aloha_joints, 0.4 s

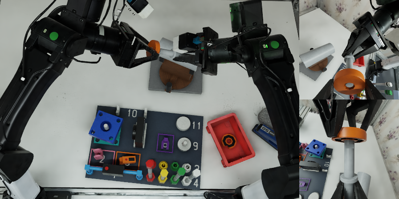R joints 13 95 98 -60 -50 -68, 343 -96 308, 18 83 -52, 96 -4 27, 14. L joints -29 107 119 -59 45 2, 334 -24 348, 9 -85 -51, -80 -37 48, 46. Camera -23 -23 990, 34 0 -94, 1 -100 1
[-0.511, 1.866, 2.073, -1.024, 0.781, 0.030, 0.51, 0.225, 1.665, 1.703, -1.040, -0.880, -1.183, 0.15]

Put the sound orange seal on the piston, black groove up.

[-0.479, 1.849, 2.105, -1.074, 0.802, 0.062, 0.00, 0.223, 1.660, 1.698, -1.039, -0.877, -1.176, 0.00]
